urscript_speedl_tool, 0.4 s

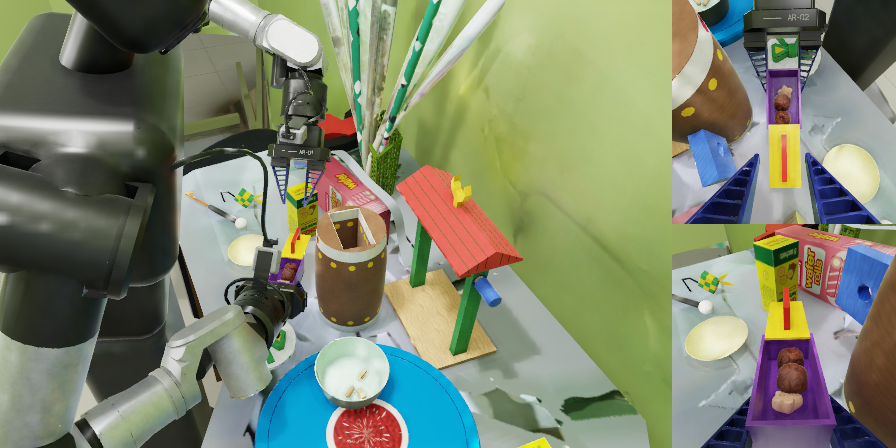R -100 771 695, 15 40 90, 99 1 -16, 52. L -81 662 810, -11 74 -67, -99 0 16, 40. Camera 851, 0 67 75, 100 0 0

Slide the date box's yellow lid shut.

speedl(in_tool([0.000, 0.000, 0.000, 0.00, 0.00, 0.00]), a=5) # right
rq_move(228) # right
speedl(in_tool([-0.103, -0.003, 0.049, 0.00, -0.15, 0.01]), a=5) # left
rq_move(156) # left
